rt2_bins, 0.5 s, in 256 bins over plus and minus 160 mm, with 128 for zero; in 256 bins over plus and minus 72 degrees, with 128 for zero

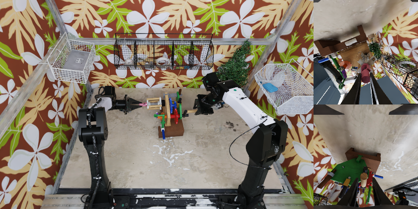R 402 -128 193, 22 32 -92, -95 -13 -28, 31. L 490 178 141, 17 -96 -22, 93 8 36, 16. Camera -125 85 874, 64 -1 -77, -1 -100 0

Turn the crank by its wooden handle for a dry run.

0 128 128 128 128 128 128 164 128 128 128 128 128 128 255
